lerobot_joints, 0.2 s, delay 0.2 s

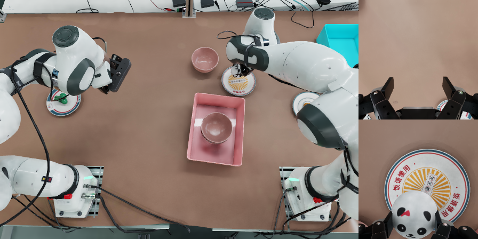R joints 69 32 -45 -113 32 133 69, 532 -243 95, -2 1 -100, -89 -46 1, 60. L joints -8 -24 -21 -149 -12 138 96, 393 302 253, 17 -8 -98, -87 45 -19, 88. Camera -44 25 1046, 32 2 -95, 1 -100 -2
{"right_j1.pos": 68.7, "right_j2.pos": 31.7, "right_j3.pos": -44.6, "right_j4.pos": -113.5, "right_j5.pos": 31.7, "right_j6.pos": 132.7, "right_j7.pos": 68.6, "right_grip.pos": 67, "left_j1.pos": -7.6, "left_j2.pos": -23.9, "left_j3.pos": -21.3, "left_j4.pos": -149.4, "left_j5.pos": -11.5, "left_j6.pos": 137.5, "left_j7.pos": 96.0, "left_grip.pos": 99}

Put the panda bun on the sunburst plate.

{"right_j1.pos": 66.1, "right_j2.pos": 33.4, "right_j3.pos": -40.9, "right_j4.pos": -118.5, "right_j5.pos": 34.6, "right_j6.pos": 140.1, "right_j7.pos": 62.0, "right_grip.pos": 21, "left_j1.pos": -7.6, "left_j2.pos": -23.9, "left_j3.pos": -21.3, "left_j4.pos": -149.4, "left_j5.pos": -11.5, "left_j6.pos": 137.5, "left_j7.pos": 96.0, "left_grip.pos": 100}
